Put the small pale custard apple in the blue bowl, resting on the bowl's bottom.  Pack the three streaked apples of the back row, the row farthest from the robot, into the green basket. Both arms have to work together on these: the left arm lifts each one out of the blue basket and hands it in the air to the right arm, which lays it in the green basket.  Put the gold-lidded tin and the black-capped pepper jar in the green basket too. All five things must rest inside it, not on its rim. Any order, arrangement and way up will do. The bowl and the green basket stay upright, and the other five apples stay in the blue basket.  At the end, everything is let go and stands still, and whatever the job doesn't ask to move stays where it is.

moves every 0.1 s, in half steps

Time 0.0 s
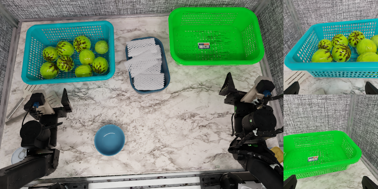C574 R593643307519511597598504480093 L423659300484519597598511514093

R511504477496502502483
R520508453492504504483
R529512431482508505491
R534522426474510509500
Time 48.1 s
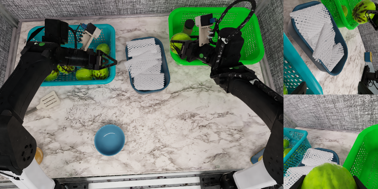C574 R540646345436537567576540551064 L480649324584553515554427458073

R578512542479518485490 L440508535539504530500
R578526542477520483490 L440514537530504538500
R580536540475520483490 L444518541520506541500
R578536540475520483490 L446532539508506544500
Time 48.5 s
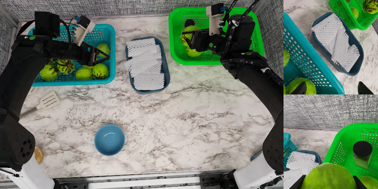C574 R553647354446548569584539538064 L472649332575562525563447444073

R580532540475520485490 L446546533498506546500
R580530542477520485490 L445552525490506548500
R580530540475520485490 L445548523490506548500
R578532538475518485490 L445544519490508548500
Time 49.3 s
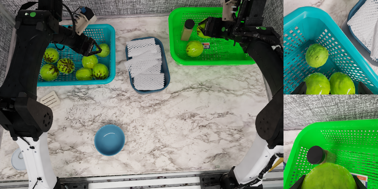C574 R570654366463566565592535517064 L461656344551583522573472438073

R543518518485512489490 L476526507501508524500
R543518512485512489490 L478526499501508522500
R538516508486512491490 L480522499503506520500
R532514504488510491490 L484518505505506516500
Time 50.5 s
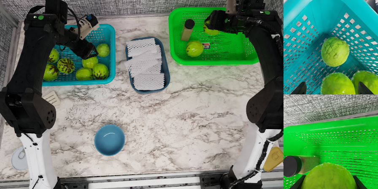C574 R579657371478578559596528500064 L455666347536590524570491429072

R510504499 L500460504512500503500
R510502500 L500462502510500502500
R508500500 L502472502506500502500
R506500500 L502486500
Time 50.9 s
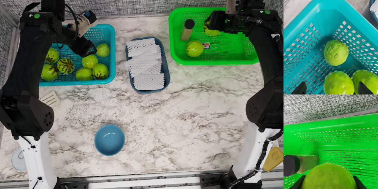C574 R579657371478579558596527499064 L455661348535589529570495429072

R506500500
hold
hold
hold
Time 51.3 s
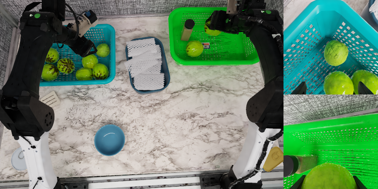C574 R580657371479579558596527499064 L455661348535589529570496429072

hold
L500504498
L500506498
L500506498
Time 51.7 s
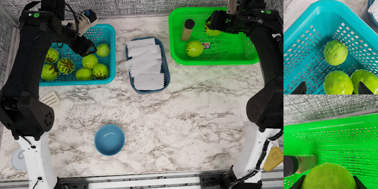C574 R580657371479579558596527499064 L455660348535589529570496429072

L500508498
L500508500
L500508500
L500508500
L500508500
L500508500
L500506500
L500506500
L500506500
L500506500
R495516516504500500490 L513522511504506502500
R493532530 L527538521508510504500
R490554534504500500490 L535556526511522513500
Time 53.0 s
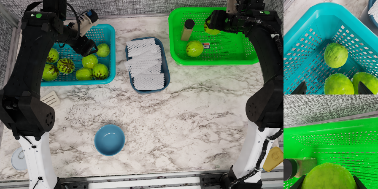C574 R580660373479578559596527499064 L457662349535589530568498427072

R492570532 L539568524511532519500
R493562524 L529568523511532521500
R493552518 L521560525513530519500
R493548512 L511542529513520513500
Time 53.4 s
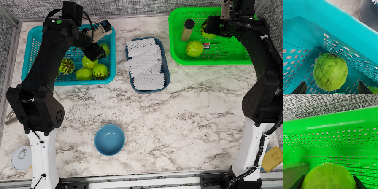C574 R580670376479578559596527498064 L463674351532591526557504418072

R493546512 L508530530514512509500
R494542510 L509524528512508505500
R492538508 L511524525510506502500
R492534500500500500490 L509522516506504502500
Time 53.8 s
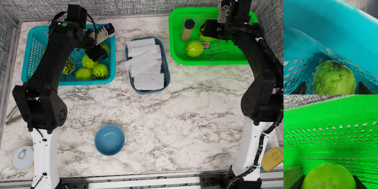C574 R580676376479578559596527499064 L464679353531591528554507416072

R492532496496500500490 L508520508502502502500
R492524496 L506512504
R492514498 L504506504
R492514498 L502502506
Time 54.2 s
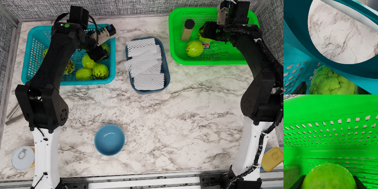C574 R580678376479578559596527498064 L465681353531591527553507416072

R492514498 L502502506
R492514498 L502502506
R494514498 L502502506
R494514498 L502502506
R496514496 L502500504
R498514496496500500526 L502498504502502500494
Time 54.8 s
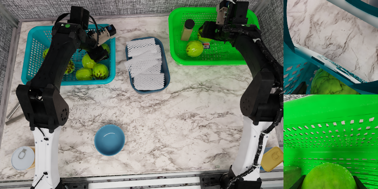C574 R580678376479577560596527499065 L465681354531591528553508416071

R498514496496500500526 L502498502502502500494
R498512494496500500523 L502498502500502500488
R500502496 L500500498500500500488
R502488498 L498500498498500500488
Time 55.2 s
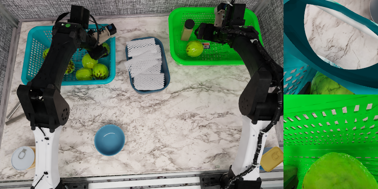C574 R579681376479579558596527498089 L465681355531591529553509415056

R502486500 L498502494498500500488
R502486500 L498502494498500500488
R502486502 L498502494498500500488
R502486502 L498502494498500500488
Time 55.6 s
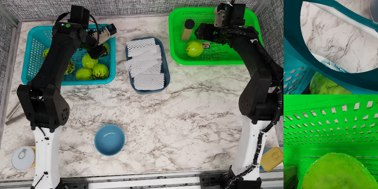C574 R579681375479579557596527498089 L465681355531591529553509415050

R502486502 L498502494498500500488
R502486502 L498502494498500500494
R502486502 L498502494498500500494
R502458502 L498480494500500500494
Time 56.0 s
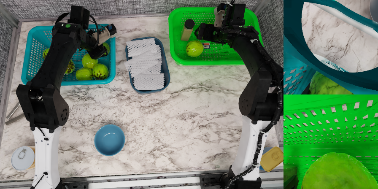C574 R579681375479579557596527498089 L465681355531591529553509415050

R502430502 L498460494502500498504
R506404490 L498438494510500497500
R511382485508502500500 L498416496520500495500
R518384463506508500500 L500394500534500492500
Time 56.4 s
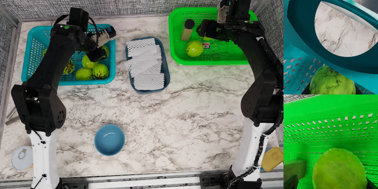C574 R579671373479580557596527498089 L465679350531591527552507415050

R521402449502510500500 L503376516549500490500
R527430431496514500491 L505368522557498487500
R534450430492518498491 L507366524559496485500
R536462424492520498495 L507376514553496485500
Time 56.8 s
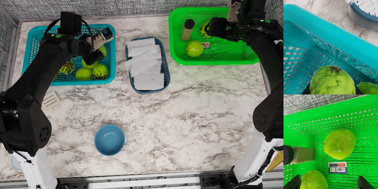C574 R581660365482580558596527493080 L464670346532586539553518417050

R534460424492520498500 L510384506547496484500
R534464422494520498500 L512394497537494486500
R536466422496520498500 L513402485529494487500
R538474420494520498500 L513412477521492489500
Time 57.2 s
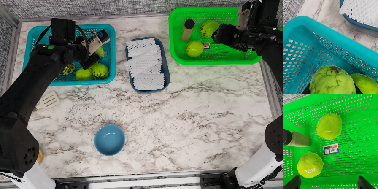C574 R586654350488583555595525482080 L464661339534580549555525421050

R536480420494520498500 L518420467514492491500
R536484420494520498500 L520430461508492492500
R534490416494520498500 L516436457504492494500
R534492416494520498500 L512444453498490496500
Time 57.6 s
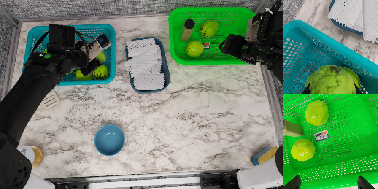C574 R590652336494585553593524472080 L466655331535580549556524421050

R536494416494520498500 L509452446492490498500
R536496418494518498500 L509456442488488499500
R534500416494518498500 L509462438486488499500
R532502416492518498500 L507466436484488501500
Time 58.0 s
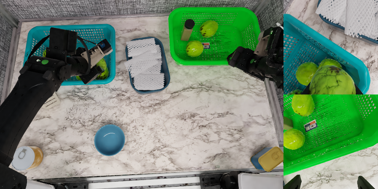C574 R595651322499586551590522463080 L468652321533584543558518421050

R532504414492520498500 L507468434484488501500
R532506414492520498500 L505472434484488501500
R532508412492520498500 L505474432484488501500
R532510412490518498500 L505478432484488501500
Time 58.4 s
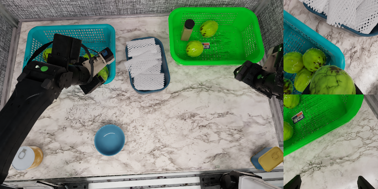C574 R600650308505587549587521455080 L470651309531589534560510421050

R532510414490518498500 L505478434486488501500
R532512412490518498500 L505482434488488499500
R531516409490518498500 L505484434490488500500
R529516409488518497500 L507486436494488500500
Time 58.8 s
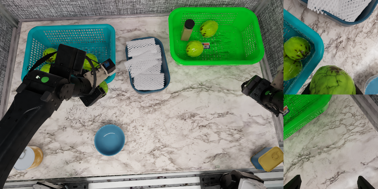C574 R604651297509588546583519447080 L471651299529592527562504421050

R529516409488518497500 L507486438498488500500
R529518409488518497500 L507488442500488498500
R527520407486518497500 L507488444504486496500
R527520407486516497500 L507490448504486496500
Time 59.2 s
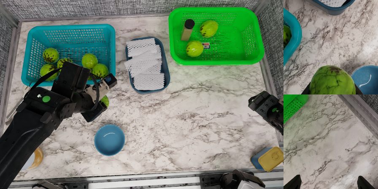C574 R609652281516590542576516437080 L472653285527593523564501423050

R525520407486514497500 L510492450506486496500
R525522405486514497500 L510492456508486496500
R523522405486512497500 L510494456508486494500
R521524407484512499500 L510494458510486495500
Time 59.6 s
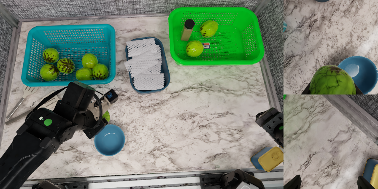C574 R614654267522590537569513428080 L473656273526594522565499424050

R521524409484510499500 L512494461510486495500
R517526409484508501500 L514496463510486495500
R514526411486506501500 L514496467508484494500
R503522440488500503500 L509490486510486495500
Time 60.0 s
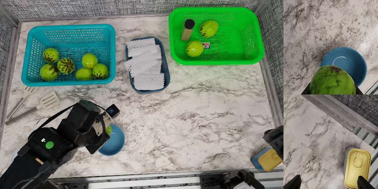C574 R619656252528591530560508420080 L474659263526594522567499425050

R498520450490498503500 L508490492510486493500
R498520458490496505500 L508490496510486493500
R502520454492500506500 L510490493508488494500
R500518460492500504500 L510488497508488494500
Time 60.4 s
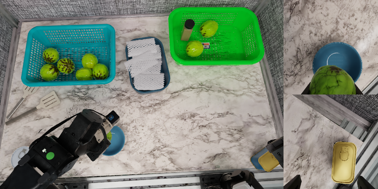C574 R621658245530592525556504417080 L475660259525594522569499427050

R496516470494498506500 L510486500508488494500
R495516476494498506500 L508488502508488494500
R497514480496498506500 L508486504510490495500
R495514486496498506500 L508484508510490495500
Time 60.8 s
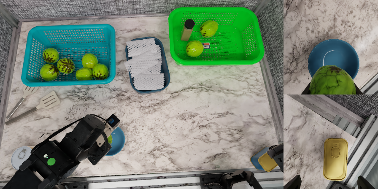C574 R622659241530593522554503416080 L475661256525594522570499429050

R495512488496498506500 L507484510510490495500
R495512488496500504500 L509484510508490492500
R497512484496504504500 L510486508508492492500
R497512484496504504500 L510486508508492492500
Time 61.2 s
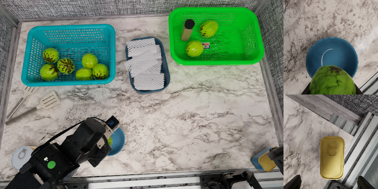C574 R622659239531593521552502415080 L475662255524594523571498430050

R497510488496502504500 L509482512508492494500
R494510494496498506500 L509480514510492495500
R494510496496498506500 L509480516510494495500
R494508496498498506500 L509480516510494495500
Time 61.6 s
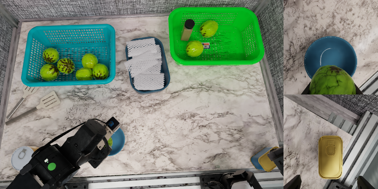C574 R622659238531593520551501414080 L475662254524594523572498431050

R494508496 L509480518510494495500
R494506498 L507480518510494495500
R496506500 L507482516508496494500
L507484512506498494500
